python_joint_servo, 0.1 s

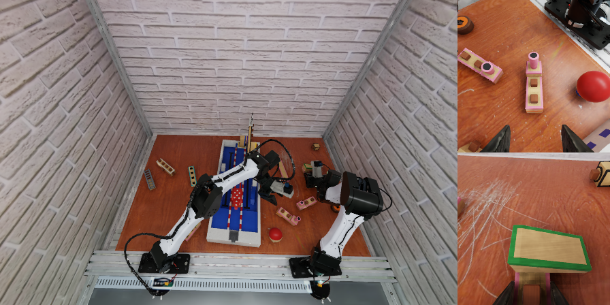R joints -24 116 42 42 -25 -15, 446 -391 14, 85 15 -50, 16 -99 -1, 31. L joints -51 140 130 -66 42 70, 244 -171 115, -42 -57 -71, -81 59 0, 51. Camera -118 50 890, 63 1 -78, 2 -100 1
right.servo_j([-0.424, 2.026, 0.727, 0.725, -0.442, -0.265])
right.gripper.move(0.031)
left.servo_j([-0.886, 2.442, 2.269, -1.147, 0.740, 1.230])
left.gripper.move(0.051)

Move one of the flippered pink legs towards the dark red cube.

right.servo_j([-0.425, 2.028, 0.722, 0.731, -0.442, -0.265])
right.gripper.move(0.051)
left.gripper.move(0.052)
